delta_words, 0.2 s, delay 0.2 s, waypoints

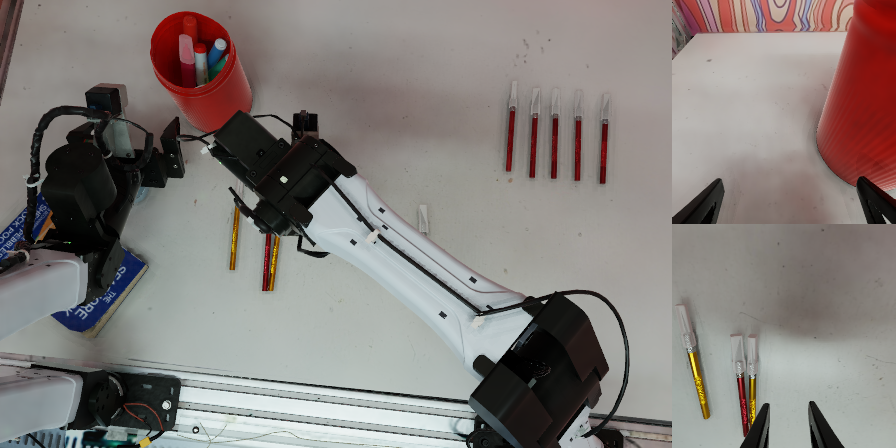R -40 677 140, -4 99 12, 100 4 0, 27. L -272 690 270, 6 45 89, 100 1 -7, 93. Camera 746, 0 98 18, 100 0 0

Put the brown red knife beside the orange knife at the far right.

R left 64 down 29 near 27 tipaway 2 cw 3 tipright 1 open 1 L right 0
